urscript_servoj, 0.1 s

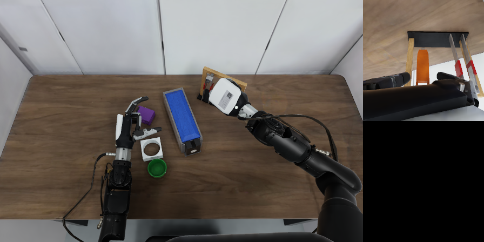R joints -39 -38 43 -16 -84 -6 36, 523 -138 152, 50 -29 -82, 50 86 0, 43, tips -48 126 171, -44 185 167, -39 123 101, -55 122 97, -76 121 92. L joints -7 5 -1 3 8 -4 -1, 472 121 136, 37 -93 7, 83 36 43, 95, tips 34 95 180, 32 213 173, 27 120 107, 46 120 106, 66 124 106. Camera 71 40 828, 47 -2 -88, -4 -100 0
servoj([-0.6780, -0.6558, 0.7580, -0.2832, -1.4598, -0.1117, 0.6199]) # right
rq_move(142) # right
set_thumb([-0.048, 0.126, 0.171]) # right
set_index([-0.044, 0.185, 0.167]) # right
set_middle([-0.039, 0.123, 0.101]) # right
set_ring([-0.055, 0.122, 0.097]) # right
set_little([-0.076, 0.121, 0.092]) # right
servoj([-0.1199, 0.0801, -0.0173, 0.0457, 0.1313, -0.0739, -0.0119]) # left
rq_move(0) # left
set_thumb([0.034, 0.095, 0.180]) # left
set_index([0.032, 0.213, 0.173]) # left
set_middle([0.027, 0.120, 0.107]) # left
set_ring([0.046, 0.120, 0.106]) # left
set_little([0.066, 0.124, 0.106]) # left

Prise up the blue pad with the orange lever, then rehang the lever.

servoj([-0.6814, -0.6572, 0.7567, -0.2604, -1.4588, -0.1100, 0.6042]) # right
rq_move(164) # right
set_thumb([-0.048, 0.127, 0.170]) # right
set_index([-0.044, 0.183, 0.167]) # right
